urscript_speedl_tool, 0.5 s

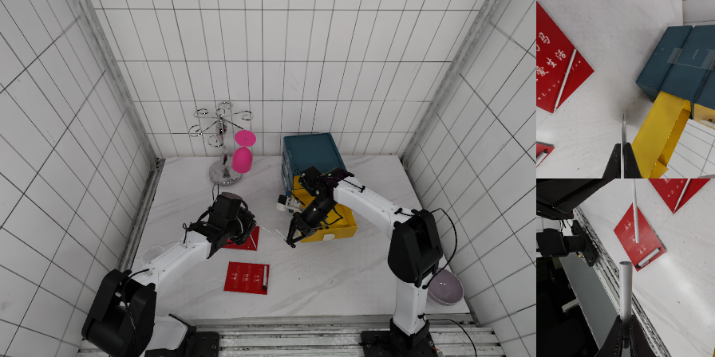R 73 736 378, -59 71 -40, 51 70 50, 9. L -45 758 453, 45 70 56, 41 -72 56, 2. Camera 906, 0 77 64, 100 -1 0

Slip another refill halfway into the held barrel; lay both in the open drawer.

speedl(in_tool([0.000, 0.000, 0.000, 0.00, 0.00, 0.00]), a=5) # right
rq_move(255) # right
speedl(in_tool([0.000, 0.004, 0.001, 0.00, -0.01, 0.01]), a=5) # left
rq_move(255) # left
